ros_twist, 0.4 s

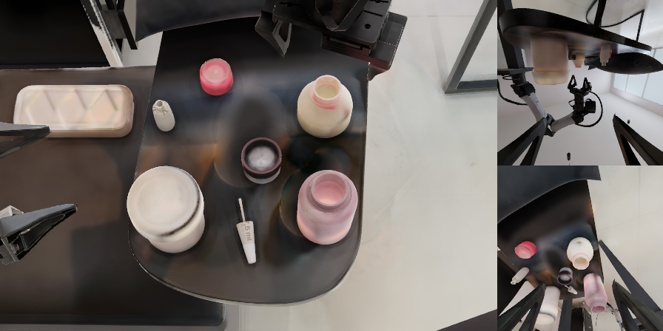R 347 -170 735, -2 -1 -100, -65 -76 2, 90. L 322 138 729, 11 -98 -17, 99 11 -2, 91. Camera -5 9 1328, 40 -9 -91, -32 -95 -5

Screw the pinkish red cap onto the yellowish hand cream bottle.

right_twist: {linear: {x: -0.011, y: -0.004, z: -0.034}, angular: {x: 0.00, y: 0.05, z: 0.00}}
right_gripper: {position: 0.086}
left_twist: {linear: {x: 0.000, y: 0.000, z: 0.000}, angular: {x: 0.00, y: 0.00, z: 0.00}}
left_gripper: {position: 0.092}
